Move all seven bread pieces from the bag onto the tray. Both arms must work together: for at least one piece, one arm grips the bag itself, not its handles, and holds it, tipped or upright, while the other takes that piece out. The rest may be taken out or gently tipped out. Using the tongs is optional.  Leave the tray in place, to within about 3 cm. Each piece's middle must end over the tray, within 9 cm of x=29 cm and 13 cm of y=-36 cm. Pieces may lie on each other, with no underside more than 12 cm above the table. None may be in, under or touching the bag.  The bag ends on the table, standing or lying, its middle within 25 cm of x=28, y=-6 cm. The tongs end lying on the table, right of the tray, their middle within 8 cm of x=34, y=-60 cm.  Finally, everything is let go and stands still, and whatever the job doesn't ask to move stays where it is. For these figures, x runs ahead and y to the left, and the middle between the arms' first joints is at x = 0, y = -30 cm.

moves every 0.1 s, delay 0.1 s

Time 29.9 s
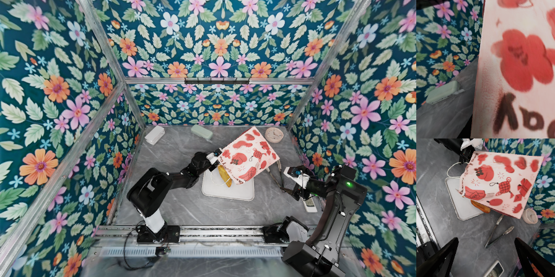C551 R586662325451565558552469579091 L516689373564528571564532430006

R484499488498495504500 L496507502506499489495
R484499487497496504500 L496509500506498490495
R484499488498495504500 L496509500505497492495
R484499487498496504500 L497511499504496495495
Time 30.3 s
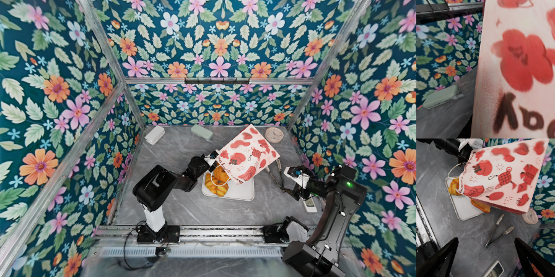C551 R586662325451565558552469579091 L516688372567514573568529432006

R484499487497496504500 L499512497503496498495
R484499487497495504500 L500516497502495500495
R484499487497496504500 L501522497500494502495
R485499488498496504500 L502526498499493504495
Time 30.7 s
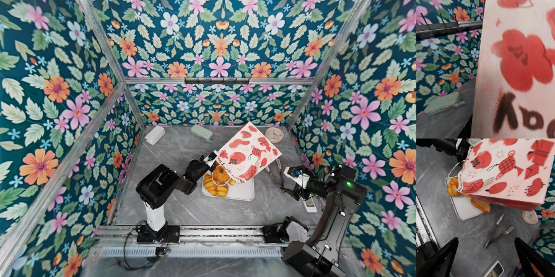C551 R586662325451565558552469579091 L516683371568500574571528435006

R485499488498496504500 L501527500498493506495
R485499488498496504500 L501528502498493507495
R484499487497495504500 L501530503497493508495
R484499487497495504500 L503531505496493509495
